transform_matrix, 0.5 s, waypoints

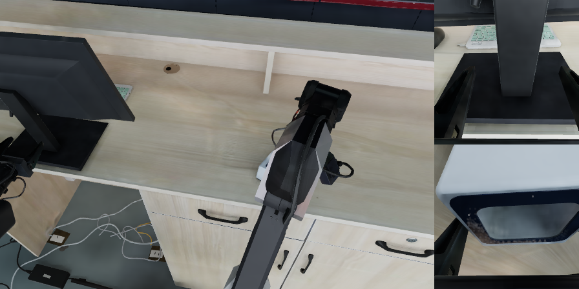R 339 -483 50, 16 18 -97, -74 67 0, 95. L 370 160 101, 98 -18 -3, -19 -98 -2, 78. Camera -124 -321 690, 64 1 -77, 0 -100 -1
right matrix: -0.656 -0.738 0.157 0.339 -0.717 0.674 0.178 -0.483 -0.237 0.004 -0.972 0.050; gripper: 0.095
left matrix: 0.031 -0.185 0.982 0.370 -0.022 -0.983 -0.185 0.160 0.999 -0.016 -0.035 0.101; gripper: 0.078

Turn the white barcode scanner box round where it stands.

right matrix: -0.866 -0.377 0.330 0.387 -0.354 0.926 0.128 -0.509 -0.354 -0.006 -0.935 0.048; gripper: 0.092
left matrix: 0.030 -0.186 0.982 0.370 -0.023 -0.982 -0.185 0.160 0.999 -0.017 -0.033 0.102; gripper: 0.079
